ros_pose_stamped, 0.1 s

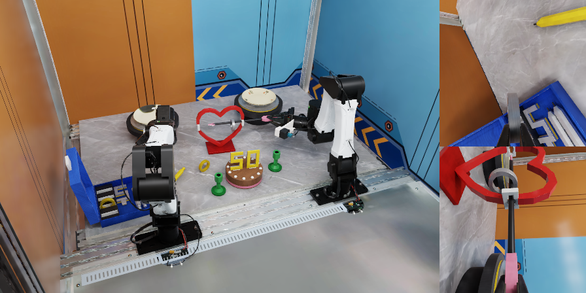R 349 -192 119, 61 79 -3, 7 -2 100, 10. L 266 324 136, 61 39 -69, -46 -54 -71, 10. Camera -760 404 920, 75 -26 -60, -33 -94 0
right_pose: {position: {x: 0.3491, y: -0.1923, z: 0.1189}, orientation: {x: 0.253, y: 0.670, z: 0.668, w: 0.201}}
right_gripper: {position: 0.0097}
left_pose: {position: {x: 0.2662, y: 0.3244, z: 0.1363}, orientation: {x: -0.849, y: 0.354, z: -0.225, w: 0.322}}
left_gripper: {position: 0.0102}

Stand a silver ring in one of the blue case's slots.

right_pose: {position: {x: 0.3491, y: -0.1923, z: 0.1189}, orientation: {x: 0.253, y: 0.670, z: 0.668, w: 0.202}}
right_gripper: {position: 0.0000}
left_pose: {position: {x: 0.2470, y: 0.3834, z: 0.1221}, orientation: {x: -0.804, y: 0.493, z: -0.093, w: 0.320}}
left_gripper: {position: 0.0000}
